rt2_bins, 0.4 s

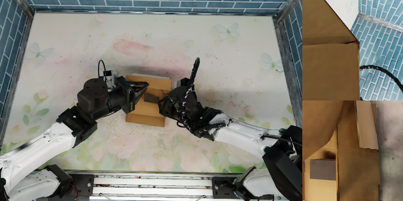R 287 -44 46, 49 42 -76, -11 -84 -53, 45. L 295 32 200, 56 -77 -30, 42 -5 91, 2. Camera 0 9 839, 36 0 -93, 2 -100 0

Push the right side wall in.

0 135 127 126 138 131 130 128 128 128 128 128 128 128 255
